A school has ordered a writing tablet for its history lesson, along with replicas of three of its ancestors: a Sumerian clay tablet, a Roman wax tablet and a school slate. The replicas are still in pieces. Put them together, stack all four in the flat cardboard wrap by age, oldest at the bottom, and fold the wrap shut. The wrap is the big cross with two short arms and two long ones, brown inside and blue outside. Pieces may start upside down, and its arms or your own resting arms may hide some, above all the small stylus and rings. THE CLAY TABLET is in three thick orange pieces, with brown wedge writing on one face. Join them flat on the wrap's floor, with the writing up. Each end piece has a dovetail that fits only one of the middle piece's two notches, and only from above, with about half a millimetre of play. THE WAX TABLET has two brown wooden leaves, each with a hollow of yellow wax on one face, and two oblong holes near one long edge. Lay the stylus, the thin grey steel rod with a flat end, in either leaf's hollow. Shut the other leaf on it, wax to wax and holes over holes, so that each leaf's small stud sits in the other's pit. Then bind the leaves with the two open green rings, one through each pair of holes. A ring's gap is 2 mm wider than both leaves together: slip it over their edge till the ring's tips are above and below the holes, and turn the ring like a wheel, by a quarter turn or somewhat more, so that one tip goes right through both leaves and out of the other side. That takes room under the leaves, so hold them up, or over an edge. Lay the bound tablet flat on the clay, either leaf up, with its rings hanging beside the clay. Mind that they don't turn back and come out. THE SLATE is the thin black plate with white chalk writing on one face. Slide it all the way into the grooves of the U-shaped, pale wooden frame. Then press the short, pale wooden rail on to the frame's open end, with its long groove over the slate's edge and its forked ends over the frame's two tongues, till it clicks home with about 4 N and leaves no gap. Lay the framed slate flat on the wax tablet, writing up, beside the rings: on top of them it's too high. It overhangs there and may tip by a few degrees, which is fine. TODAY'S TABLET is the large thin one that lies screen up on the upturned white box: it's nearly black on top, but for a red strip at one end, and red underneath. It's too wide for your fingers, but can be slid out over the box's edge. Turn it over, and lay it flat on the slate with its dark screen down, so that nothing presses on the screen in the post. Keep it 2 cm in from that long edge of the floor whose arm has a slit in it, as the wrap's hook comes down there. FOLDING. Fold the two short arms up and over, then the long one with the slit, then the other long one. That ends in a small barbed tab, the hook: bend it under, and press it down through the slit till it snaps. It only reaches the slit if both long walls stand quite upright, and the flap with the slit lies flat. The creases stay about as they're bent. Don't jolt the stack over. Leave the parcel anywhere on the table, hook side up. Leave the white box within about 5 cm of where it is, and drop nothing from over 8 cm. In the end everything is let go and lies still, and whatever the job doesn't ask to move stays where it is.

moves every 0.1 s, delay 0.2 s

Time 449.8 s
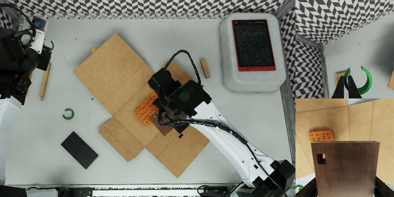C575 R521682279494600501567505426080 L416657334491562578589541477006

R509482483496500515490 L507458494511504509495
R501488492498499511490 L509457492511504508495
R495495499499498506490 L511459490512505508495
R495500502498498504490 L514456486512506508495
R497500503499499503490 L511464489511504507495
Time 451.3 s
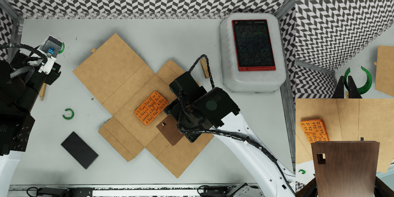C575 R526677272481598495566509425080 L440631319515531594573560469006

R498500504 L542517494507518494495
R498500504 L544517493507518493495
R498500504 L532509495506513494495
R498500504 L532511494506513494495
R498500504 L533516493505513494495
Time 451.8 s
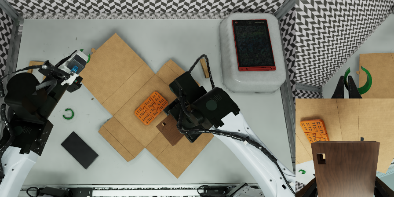C575 R526677272481598495566509425080 L455641316536526590569558456006

R498501504 L539526491504516494495
R498501504 L531522494502513495495
R498501504 L530522493502512495495
R498501504 L531522490503513495495
R498501504 L537529486503515494495
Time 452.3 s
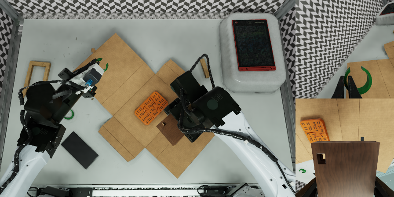C575 R526677272479598494566509425080 L466647314550520584564557448006

R498501504 L529525490501512495495
R498501504 L528523487502512495495
R498501504 L528520484503512495495
R498500504 L533526479503514495495
R498498503 L526524483502512496495
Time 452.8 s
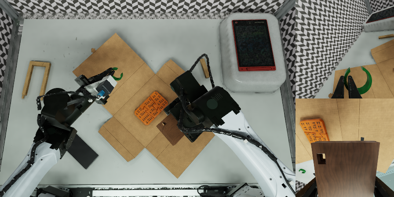C575 R526677272480598494566509425080 L477655309563515576559555441006

R498498502 L525523481502512496495
R499498502 L525520478504512496495
R499498501 L530525472504514496495
R499498501 L523522477502511496495
R499498501 L521519475503511496495
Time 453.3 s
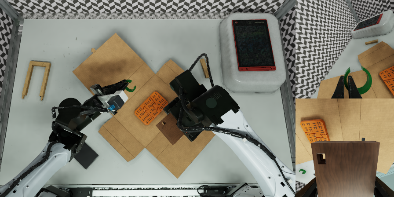C575 R525677273479598494566509425080 L488665301575511566550555433006

R499498501 L520516472504512495495
R499498501 L524522465504514495495
R499498501 L519519472503511497495
L517514470504511496495
L514508471505510496495
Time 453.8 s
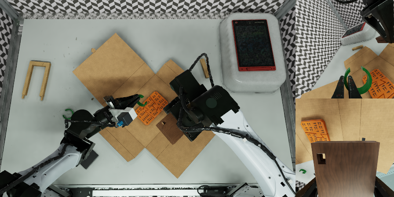C575 R525677273479598494566510425080 L496673292584508554542555428006

L514511468504510496495
L512513471502509497495
L510511475502508498495
L506508483501505498495
L505505486500504499495
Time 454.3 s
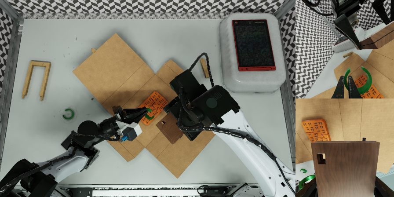C575 R525677273479598495566510425080 L502675283589501545536558427006

L505504488
L506504489
L506503490498502500495
L505502492
L504500493
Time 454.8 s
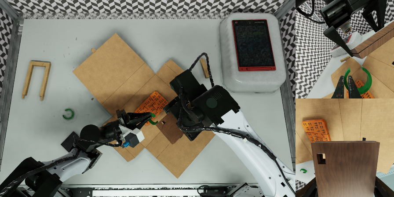C575 R525677273479598495566510425080 L505674279592499540533559426006

L504499494
L501501496
L500504498
L499506500
L499506500
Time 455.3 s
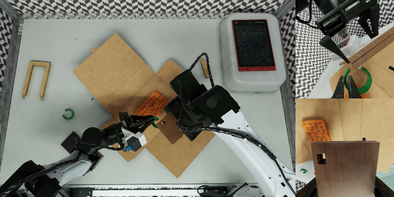C575 R525677273479598495566510425080 L507673277592498539533559426006

L499506499
L499506499
L499506499
L499506499
L499506499
L499505499
L499505499
L499505499
L499504499
L499504498
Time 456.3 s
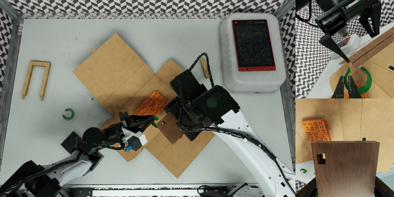C575 R525677273479598495566510425080 L507673277592499540533558426006

L499504498
L499504498
L498504499
L498504498
L499504498
L498504498
L499503499
L499503499
L502500499496500504495
L504496500493499507495
L504495501494499507495
L504498503496499505495
L502506504497499504495
L502506503499499503495
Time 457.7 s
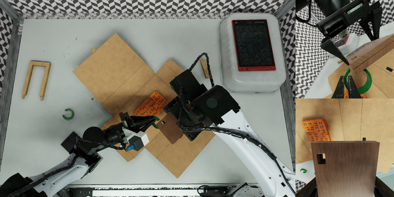C575 R525677273479598495566510425080 L507671277591505540531555423006

L502502502
L502500502
L502499502
L502498502
L502498502
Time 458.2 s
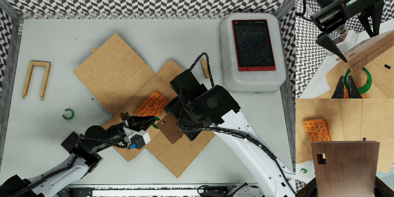C575 R525677273479598495566510425080 L508673277591508541531554422006

L502498502
L501498502
L502498502
L502498502
L502498502
L501498502
L502497502
L501498502
L501498502
L501498502
L501498502
L501498502
L501498502
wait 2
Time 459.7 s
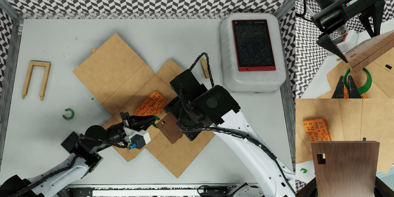C575 R525677273479598495566510425080 L508672277591507541531555423006

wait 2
L499500502501500498495
L498498503503500496495
L500497502503500496495
L501495499502501497495
L502493499502501497495
L502493500
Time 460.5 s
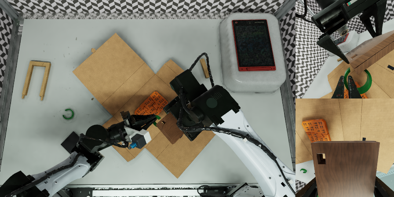C575 R525677273479598495566510425080 L508672278591506541531556424006

L500492501
L498491501
L499492499
L502492499
L502491499
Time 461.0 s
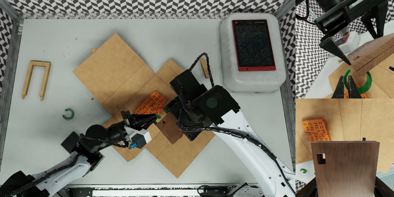C575 R525677273479598495566510425080 L509672278591505541532557424006

L502490499
L501490500
L500490500
L500489500
L500489499
L500489499501500497495
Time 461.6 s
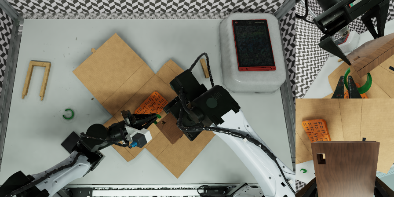C575 R525677273479598494566510425080 L509672278591506541531556423006

L500489499502500497495
L500489499502500497495
L500489499502500497495
L500489499502500497495
L500489499502500497495
L500489499502500497495
L500490499502500497495
L500490499502501497495
L501490499502501497495
L498493499502500497495
L495495499502500497495
L494498497502500497495
L492500496502500497495
L495499494
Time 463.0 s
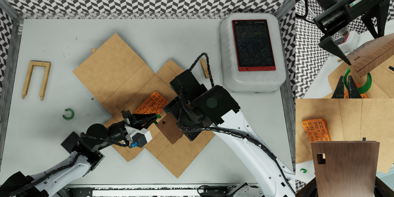C575 R525677273479597494566510425080 L509672278591506542531556423006

L497499495
L498498496
L498498498
L497496498
L497494498
L499495499
L501495501
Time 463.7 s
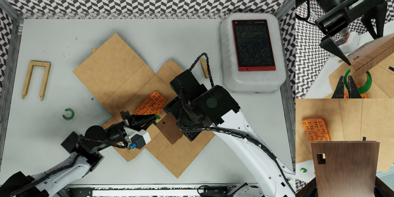C575 R525677273478597494566510425080 L508671278591505542532557424006

L501498501
L501500500
L501501500
hold
L501502500
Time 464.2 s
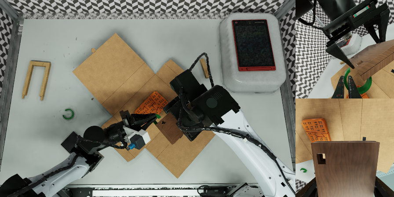C575 R525677273478597494566510425080 L508669278591502542534558425006

L501503499
L501503499
L500504499
L500504499
L500504499
L500504499
L500504499
L500504499
L500504499
L500504499
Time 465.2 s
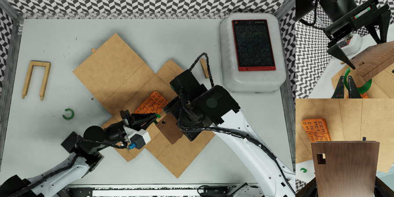C575 R525677273478597494566510425080 L508668278591502542534557425006

L501504499
L500504499
L501502501495499498495
L503501502492497495495
L503500503490494492495
L502499504489492490495
L501500504488491488495
L499503503487491487495
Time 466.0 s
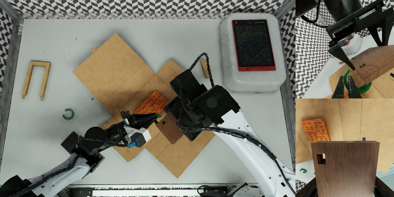C575 R525677273479598494566510425080 L509667278589501545539549422006

L497506502485490486495
R498500500 L495509501483489485495
R498500500 L495509501482488484495
R498499500 L495509501482487483495
R497499500 L494508501482487483495
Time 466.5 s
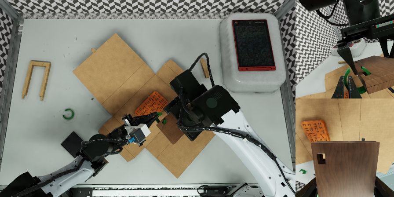C575 R526677273480598494566509425080 L509667279583495556555527421006

R497499500 L494509501482487482495
R497499501 L494508500482487482495
R497499501 L494508500482487482495
R497499501 L493508500481487482495
R496499501 L493508499481487482495
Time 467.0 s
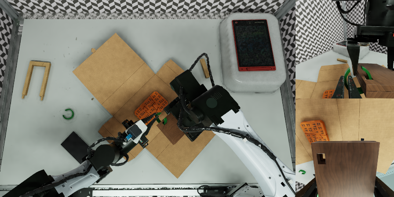C575 R526677273480598494566509425080 L509669279572492569569498428006

R496499501 L494508499482487482495
R496499501 L494509500482487482495
R496499501 L495509500482487483495
R497499501 L497509501481487483495
R498499502 L498509501481486484495
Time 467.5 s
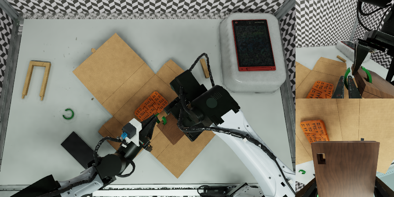C575 R526677273480598494566509425080 L508670277559494580575468442006

R498499502 L498509501481486484495
R498499501 L497508501486490489495
R497499501 L497507501492494494495
R497499501 L497506501496496498495
L498505500498497501495
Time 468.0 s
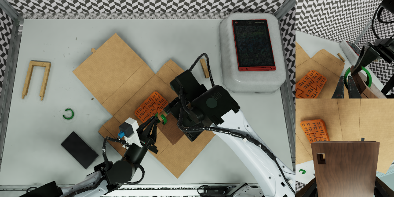C575 R525677273479598494566510425080 L508671277548499588573444460006

L498505500
L499505500
L499505500
L499505500
L499505500
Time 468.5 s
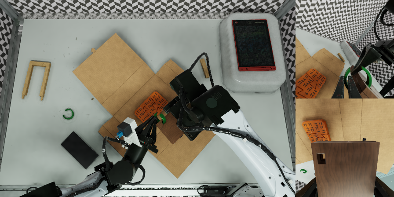C575 R525677273479598495566510425080 L508671278546500589573443462006

L499505500
L499504500
L499504500
L500503500
L500503500
L500502500
L500502500
L500502500
L500502500
L500502500
L500502500
L500502500
L500502500
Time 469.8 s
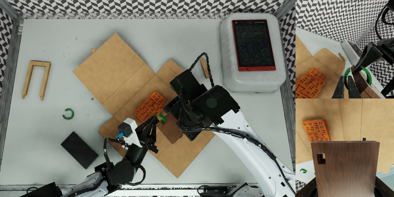C575 R525677273479598495566510425080 L508671277546501589574443463006

L500502500500500501514
L500502500500500501512
L500502500500501500510
hold
hold
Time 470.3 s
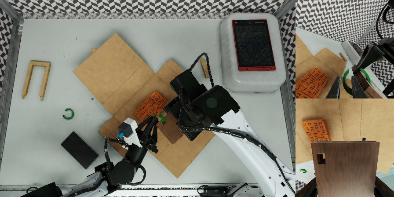C575 R525677273479598495566510425080 L508672277545501589575445463017

hold
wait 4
L497498495
L493495492
L487491488
L482486485
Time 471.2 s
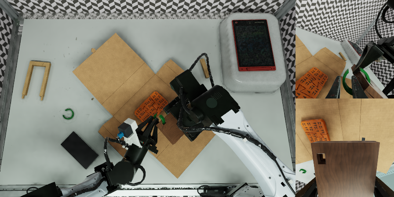C575 R525677273479598494566509425080 L507672277547502588574445462017

L471491493497495500500
L460502503493491502500
L455512511490489503500
L453522514486486504500
L454531514483485504500
